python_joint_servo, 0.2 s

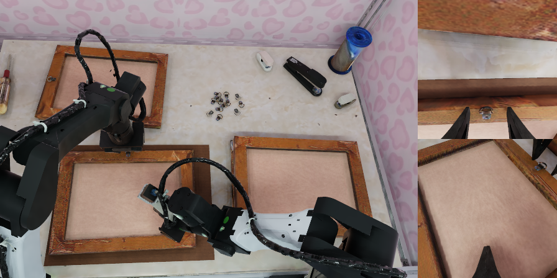R joints 62 99 37 18 0 0, 193 55 38, 34 64 -69, 88 -48 -1, 0. L joints -24 119 86 -55 2 -25, 359 135 39, 1 -5 -100, 1 -100 5, 45. Camera -8 11 863, 43 -10 -90, -4 -100 9
right.servo_j([1.074, 1.732, 0.653, 0.319, -0.004, 0.003])
right.gripper.move(0.000)
left.servo_j([-0.423, 2.073, 1.505, -0.961, 0.039, -0.431])
left.gripper.move(0.045)

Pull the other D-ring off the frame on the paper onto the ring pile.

right.servo_j([1.073, 1.731, 0.657, 0.310, -0.005, 0.003])
left.servo_j([-0.423, 2.073, 1.504, -0.961, 0.039, -0.430])
left.gripper.move(0.046)
